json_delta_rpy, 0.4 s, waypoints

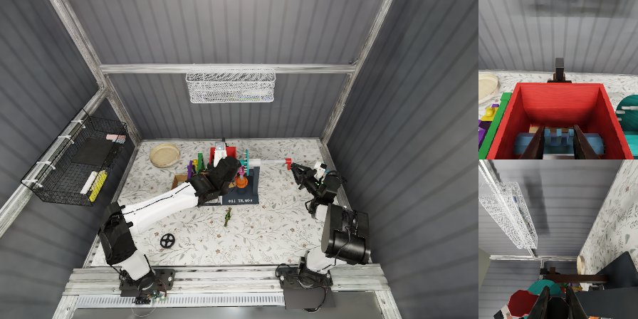R 394 -297 201, 85 52 0, 0 0 -100, 16. L 382 10 271, 93 2 -37, 2 -100 0, 26. Camera -119 -55 894, 63 0 -78, -1 -100 -1

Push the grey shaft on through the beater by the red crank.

{"right": {"position": {"x": -0.4, "y": -2.3, "z": -1.6}, "rotation": {"roll": -0.1, "pitch": 0.4, "yaw": -0.1}, "grip": 0.02}, "left": {"position": {"x": 0.0, "y": -0.1, "z": -0.8}, "rotation": {"roll": 0.0, "pitch": 0.2, "yaw": 0.0}, "grip": 0.00}}
